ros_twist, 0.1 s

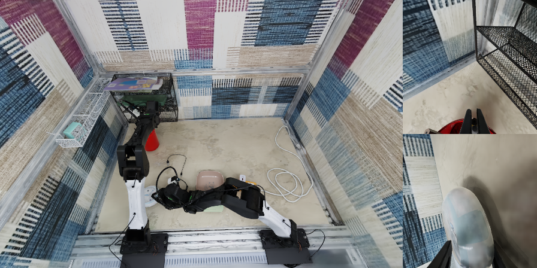R 192 276 31, 27 83 -49, -15 -47 -87, 44. L 581 401 174, 47 68 -55, 83 -56 1, 5. Camera -120 43 883, 65 0 -76, -3 -100 -2

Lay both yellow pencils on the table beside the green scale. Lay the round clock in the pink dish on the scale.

right_twist: {linear: {x: 0.000, y: 0.000, z: 0.000}, angular: {x: 0.00, y: 0.00, z: 0.00}}
right_gripper: {position: 0.038}
left_twist: {linear: {x: 0.000, y: 0.000, z: -0.003}, angular: {x: 0.00, y: 0.00, z: 0.00}}
left_gripper: {position: 0.000}
